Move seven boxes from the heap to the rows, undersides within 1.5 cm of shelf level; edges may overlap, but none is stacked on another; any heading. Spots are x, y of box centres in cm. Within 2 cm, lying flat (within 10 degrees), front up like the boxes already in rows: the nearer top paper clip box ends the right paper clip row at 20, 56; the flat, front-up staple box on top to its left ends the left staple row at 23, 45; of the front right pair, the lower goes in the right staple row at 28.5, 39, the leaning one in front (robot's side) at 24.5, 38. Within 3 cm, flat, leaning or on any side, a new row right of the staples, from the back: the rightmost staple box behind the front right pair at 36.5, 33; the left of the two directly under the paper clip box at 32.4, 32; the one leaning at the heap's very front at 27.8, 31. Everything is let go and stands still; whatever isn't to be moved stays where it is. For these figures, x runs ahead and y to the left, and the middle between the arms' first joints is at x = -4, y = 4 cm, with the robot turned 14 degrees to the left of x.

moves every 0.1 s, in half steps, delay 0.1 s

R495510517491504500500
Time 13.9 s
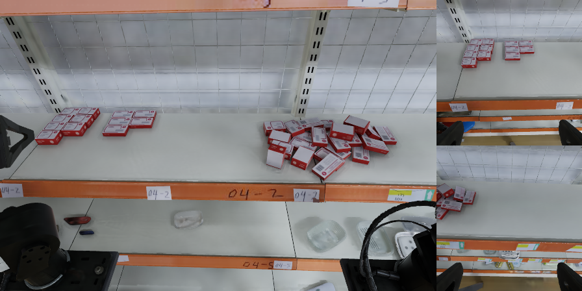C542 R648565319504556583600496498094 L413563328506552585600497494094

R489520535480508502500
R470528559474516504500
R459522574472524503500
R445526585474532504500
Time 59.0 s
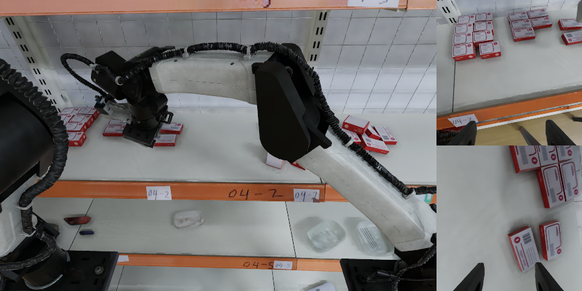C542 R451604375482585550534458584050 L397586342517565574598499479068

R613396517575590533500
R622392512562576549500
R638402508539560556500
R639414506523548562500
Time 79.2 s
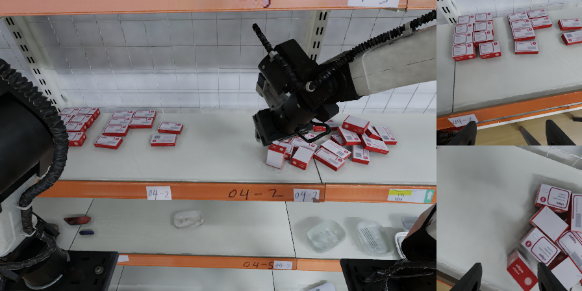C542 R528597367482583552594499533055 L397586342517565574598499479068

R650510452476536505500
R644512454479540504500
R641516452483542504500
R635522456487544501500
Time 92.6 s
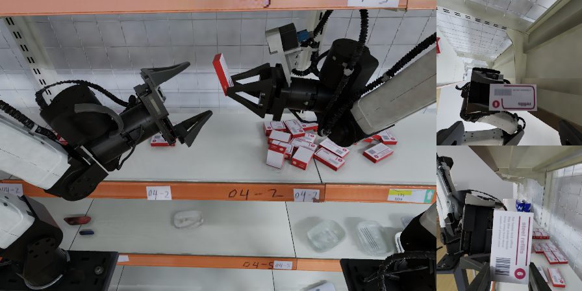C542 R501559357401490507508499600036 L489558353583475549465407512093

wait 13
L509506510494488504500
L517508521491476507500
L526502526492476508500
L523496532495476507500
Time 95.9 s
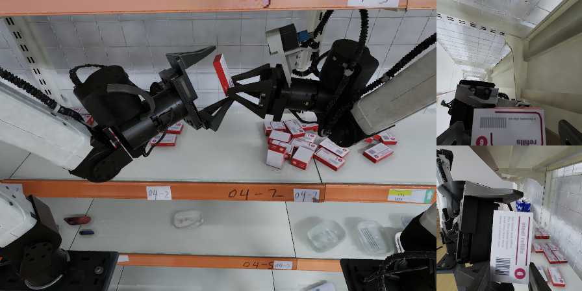C542 R501559357401490508508500600036 L500554358580477555465407511093

hold
L499500502500500500460
L499500502500500500460
L499500502500500500476
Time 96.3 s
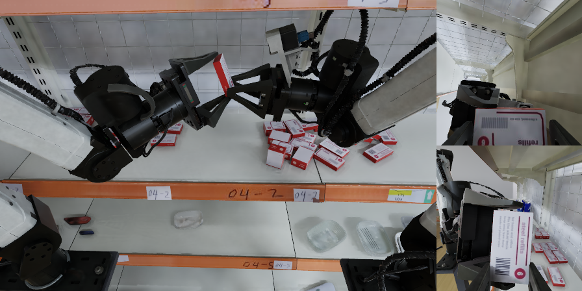C542 R501559357401490508508500600036 L500555358580478555466407511070

L498498499501500498487
L498498499501500498487
L498498499501500498487
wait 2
R500500500498502499519
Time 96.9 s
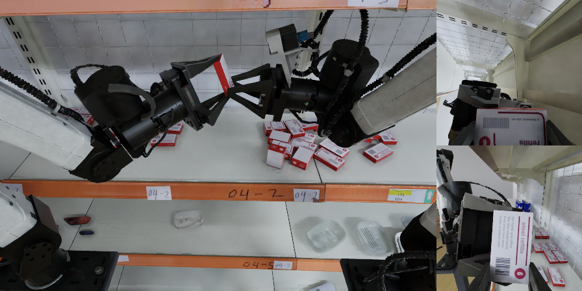C542 R501559357401490508508500600036 L500555358580478555466407511064

R500500500498500499519
R500500500498500499514
L499496497
R530498491502496501500 L481508489503500503490
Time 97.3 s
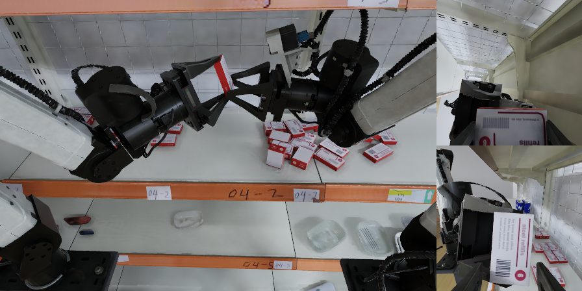C542 R501560357401490508508500600053 L500555358580478555467407512064

R559494484504492502500 L462522481504500511490
R582508483502494496500 L447552488508496532490
R586512479501494494500 L443568497511496549490
R589528486492500488500 L442592514513496571490
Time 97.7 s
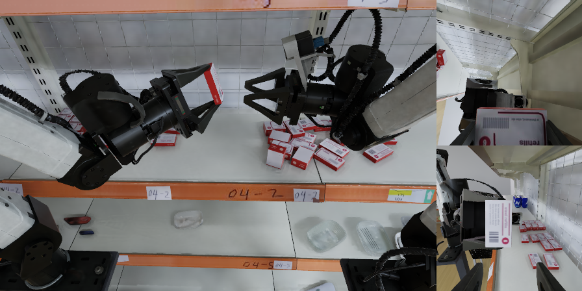C542 R511564359401493511510504599053 L494559357580482558472404509064

R591548501483506484500 L440618522509498589490
R600564511476514481500 L432628525505500598490
R605574513471520481500 L428628519502502599490
R603572508471522481500 L426610516501504597490
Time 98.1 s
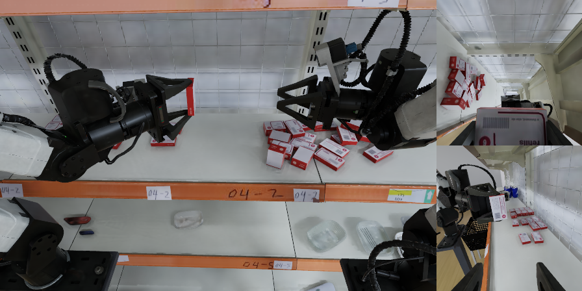C542 R528570362402502521521510597053 L481571364576507564509400501064

R597570503472524484500 L424590515502506595490
R593570501473528482508 L417578520501506597490
R595566507475532478508 L408576525499504598490
R601560505473534471510 L404570526497504597490
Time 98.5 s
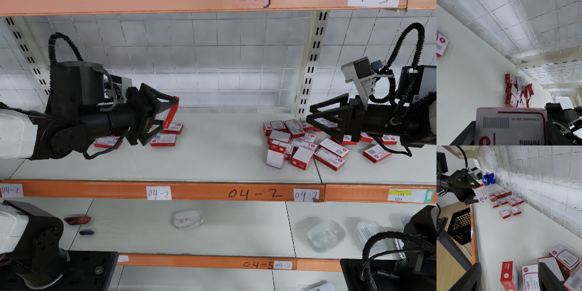C542 R546582366409515539541523588059 L469582370564538567551414499064

R607562499472534464506 L399572526496504599490
R612560488468532458510 L395566526494504600490
R614562478465530456507 L391556529495504601490
R615558467459526454510 L390548533494504598490
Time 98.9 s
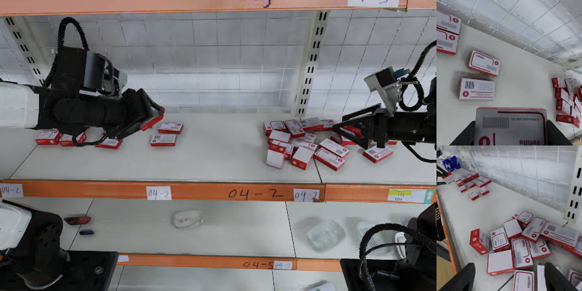C542 R566591368425536555565524573071 L455591376542561567583445498064

R615554461457522453506 L389542534494504598490
R617544457457518453508 L401532542497502586490
R618538455458516456505 L413520549503502578490
R611530466465516461500 L442524549505500554490
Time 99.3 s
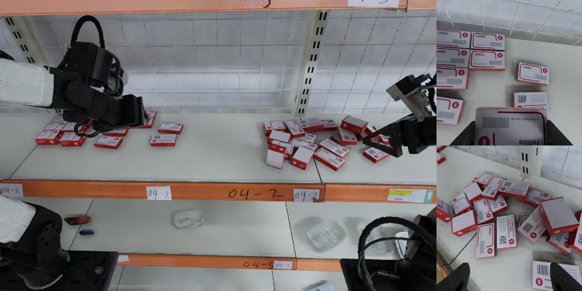C542 R586598365447562558581517556081 L442598383514574566599484496064

R602522477471514466500 L463530549505500533490
R572520505484510476500 L487530540504498511490
R548522530495508482500 L501524533503498497490
R511520531502502495500 L501506518504498495490
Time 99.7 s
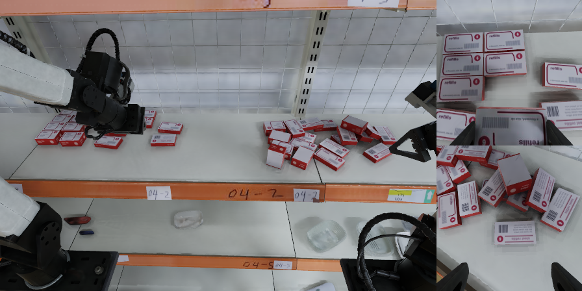C542 R601603362464577553588510546083 L438606388504577564600500494064

R489516530507498503500 L498498504500498496490
R481508522507496505500 L496494498
R481506514503498508500 L495496498
R486500511503498508500 L495494498
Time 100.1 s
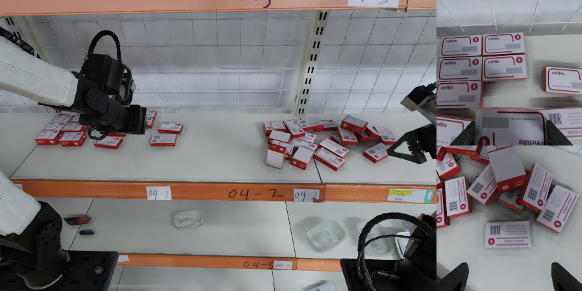C542 R602606364465578553588508547083 L438607389504576565600500494064

R486498511503500508500 L495494496
R486498511503498508500 L497494497
R486498511504498506500 L497494497
R487496510504498506500 L497494497
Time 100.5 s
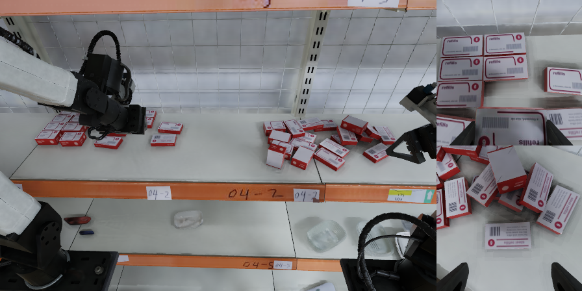C542 R602606365465578552588508547083 L438607389504576565600500495064

R492496508504500506500 L499494497
R495496502 L501494498
L502492501
L502492501
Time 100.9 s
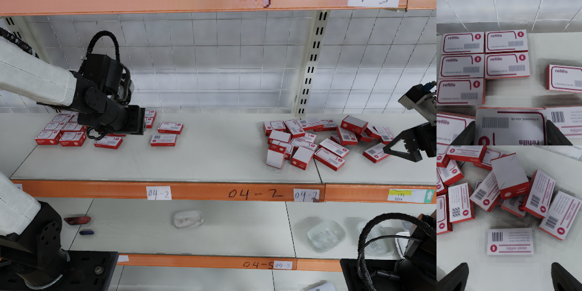C542 R600606366463576554588510547083 L438607389504577564600500495064

L502496501
hold
hold
hold
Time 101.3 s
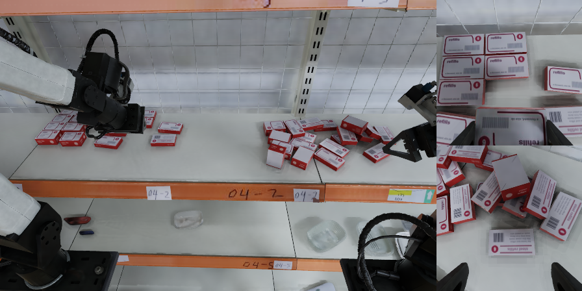C542 R600606366462575554588510547083 L438606389504577564600499495064

R501512512503498493500 L507506514506500496490
R500522524506496487500 L513510525510500491490
R495536531506496487500 L512526533510500491490
R495544533504498486500 L509544534508500492490
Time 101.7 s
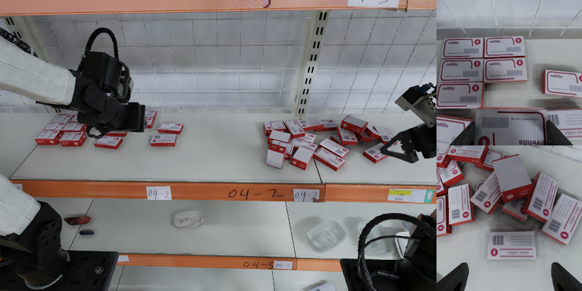C542 R599607367462575554587508549083 L438606390506575566600497495064

R500544526502502490500 L504552526503498497490
R504540521500504491500 L500548520502498501490
R505530513499504493500 L500540511500500500490
R504524506496502494500 L497538503497500501490
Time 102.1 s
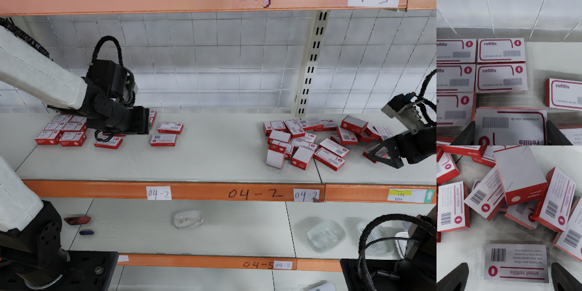C542 R596614370462575554586508550083 L439611394507575566600495496064

R505516502496502494500 L497530501
R508512501496502494500 L498526499
R508510501496502494500 L498522499
R508508501496502494500 L498520499
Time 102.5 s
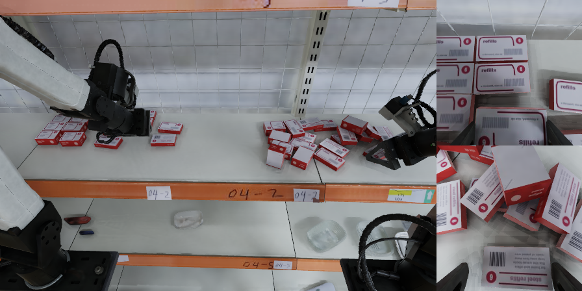C542 R596616370461575554586509550083 L439613395506575566600495496064

R508508501496502494500 L499522497
R508508501497500492500 L499522497
R508506501498500495500 L500520496
R505504502 L498514495
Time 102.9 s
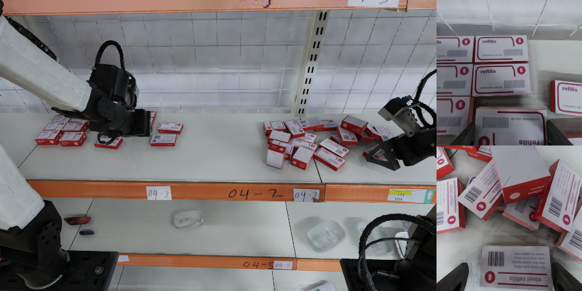C542 R596616370462576553587508549083 L439614395506575566600495496064

R505502502 L498510495
R504502502 L498506495
L499504497
L499502497
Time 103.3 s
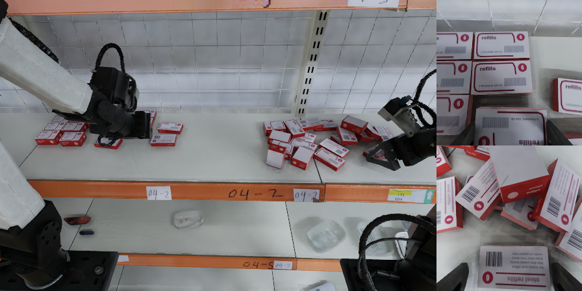C542 R596616370463576553587507549083 L439615395506575566600495496064

hold
hold
R504502500499500497468 L500500500499500502516
R504502500498500499468 L501500498499500502516
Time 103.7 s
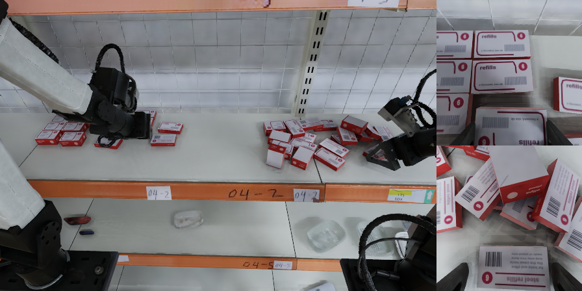C542 R596617370464576553587507549075 L439615394506575566600495496066

R501500498500500500483 L501500498499500502513
R499500497499500502488
R499500497499500502487
R497500497499500502487
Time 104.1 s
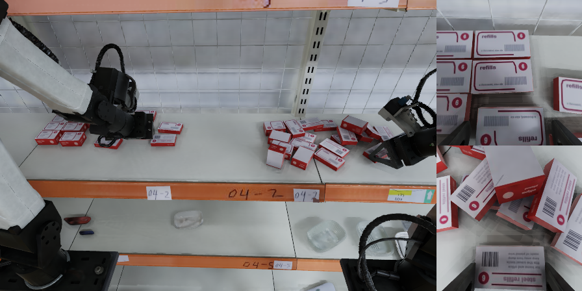C542 R597617371464577554587506549064 L439615394506575566600495496079

R499500497
hold
R498486490497500503490 L498492490496500500500
R496474483496500505490 L496484483493500501500
R495460481498498505490 L503472477490502498500
R490444483502496505490 L511462474490502493500
R476424494516486503490 L526446474491504476500
R462406507530476500490 L543434475492506459500
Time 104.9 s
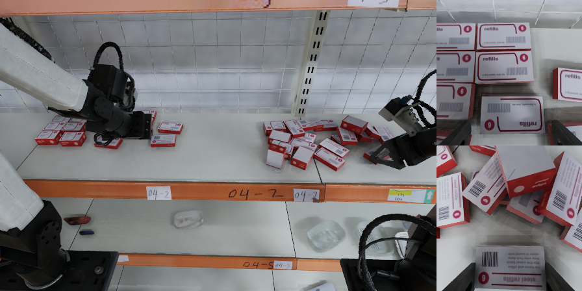C542 R596615368462578550586511550064 L439613391506578562600495496079

R432398521554458497490 L575426463488510432500
R408394530572446494490 L599424454482514411500
R379402522580436496490 L605416450480516400500
R368412508580434498490 L606408452482518396500
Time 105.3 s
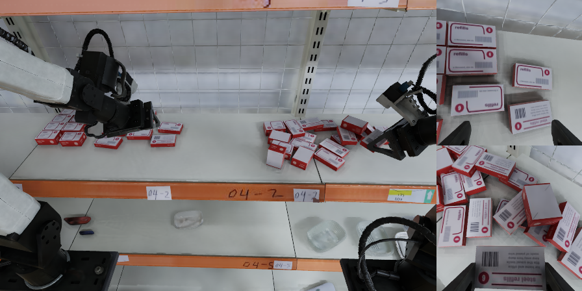C542 R588604369455569556576497564064 L448604387531575558594467492079

R370414502581436498490 L601406448480518395500
R373412501583438499490 L595410441479522399500
R374412498583438499490 L591414437475524402507
R375412496582438501490 L587410435474528404507
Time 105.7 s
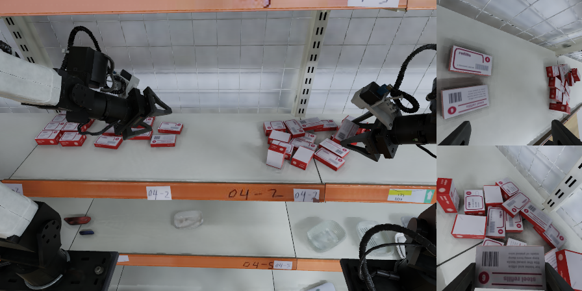C542 R568597368438553558554475581064 L461595380566558548569428493081

R377414492581440500490 L583406434472532409507
R379416487581440500490 L578400431472536414500
R381416483582440501490 L576400426469542421505
R382414481583442504490 L574404416464548428500
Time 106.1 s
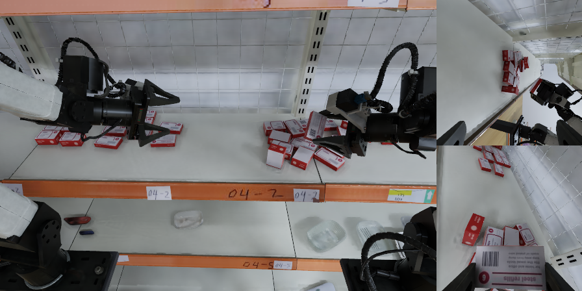C542 R548591366422537550529452583064 L472586372589531534533406502090

R382412479585444505490 L571416413458552440500
R383414477585444506490 L564424412456554450500
R387418475584448508490 L556434426463546464500
R388420473582450512490 L548446440469540476500
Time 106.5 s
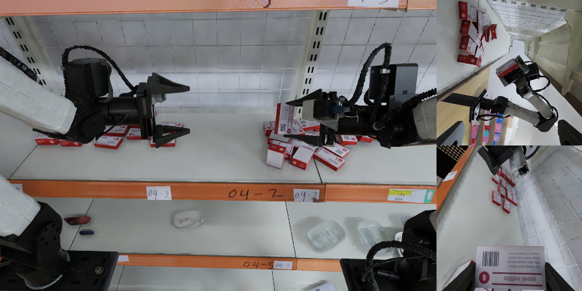C542 R529584363409523535507427568064 L483576362599508511506402519092

R389418474583452514490 L538462464480524485500
R392412477583454519490 L531478485489510491500
R407412483576462520490 L517486496497504497500
R421420487567468521490 L507490503
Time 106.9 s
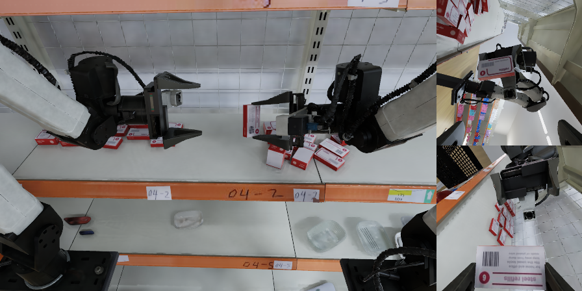C542 R512580359402513516496412547064 L488573357600502499502405530092

R451438492547480516490 L500492504
R474454500530488511490 L500492504
R490460498520492509490 L500492504
R495462498518494508490 L500492504
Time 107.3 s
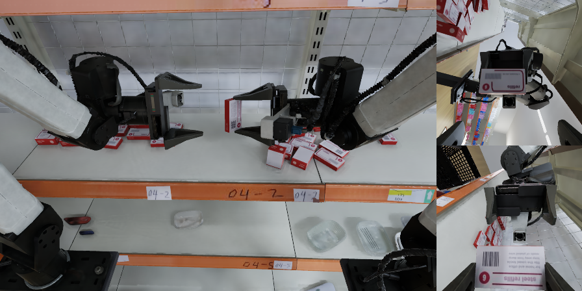C542 R504576359401508509496406534064 L489573356600502499502405530092

R495466496516494507490 L501492503
R496468494516494507490 L503492503
R496468494516494509490 L503492503
R496468494516494509490 L500492504
R495470496515494506490 L500492504
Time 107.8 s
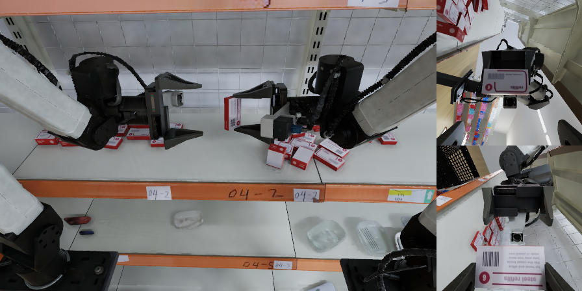C542 R504575359401507508496405531064 L489573356600501499502405530092

R497478497509496504490 L501494503
R497486497505498502490 L501494503
R500492496
R500496496
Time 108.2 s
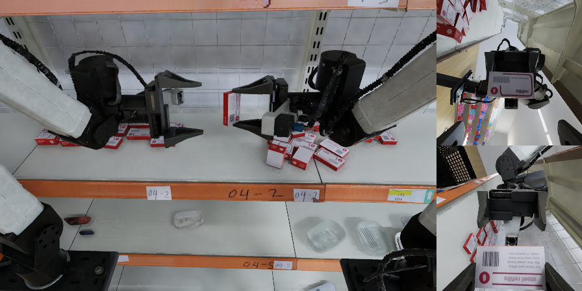C542 R503572358400504507498404527064 L489572357600501499501404529092

hold
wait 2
L519500502501498498500
L539496506502498496500
L550498506
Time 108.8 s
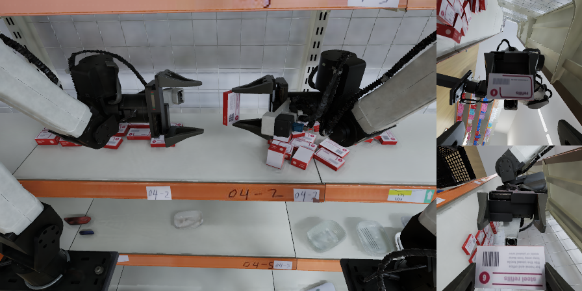C542 R503572358400504506498403526064 L490572357600501498501404529092

L551498507500498496500
L538500508498496499500
R502504501 L531504509497494501500
R502504501 L527504508499494502500
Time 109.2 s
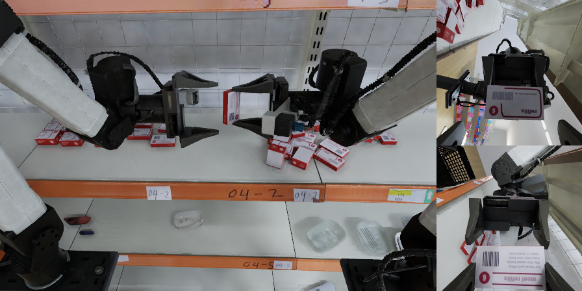C542 R503571358400503506498403526064 L497572357600499496501404529092

R500504500 L528508506497494503500
R500504500 L523510501497498503500
L519508497499500502500
R502504501 L511508500
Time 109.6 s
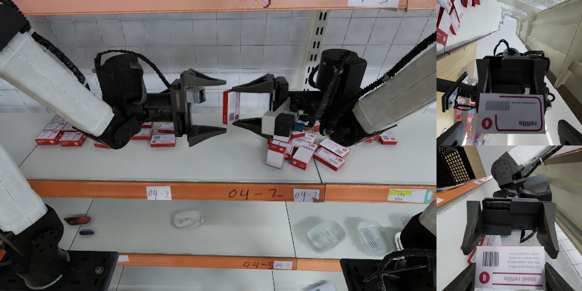C542 R503571358400503506498403525064 L501571356600499496500404528092

R502504501 L506508501
L505506502
L505506502
L505506502
L504506502
L504508502
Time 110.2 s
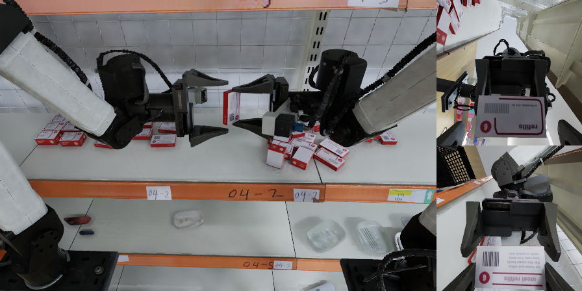C542 R503572358400503506498403526064 L501571356600499496500404528092

L502508501
L502506501
L500504500
hold
